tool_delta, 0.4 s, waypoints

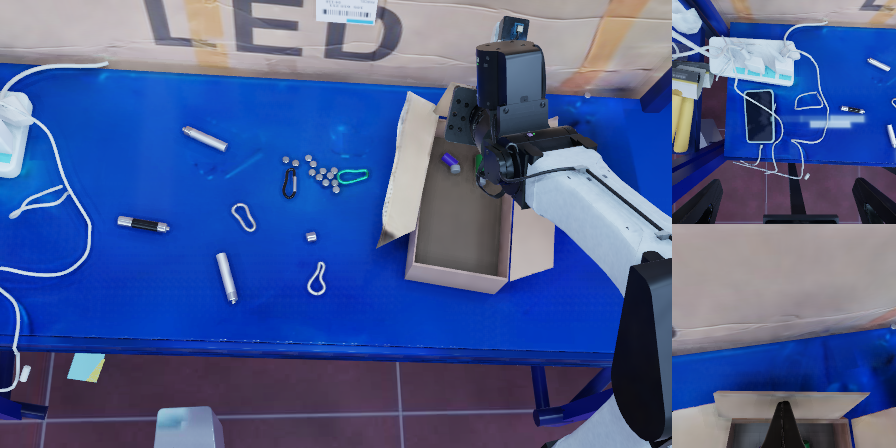R 248 750 477, 10 70 71, 99 0 -15, 0. L -361 558 264, -2 90 44, 100 0 3, 95. Camera 853, 7 92 38, 100 -8 0

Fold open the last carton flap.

R502499509499498499500
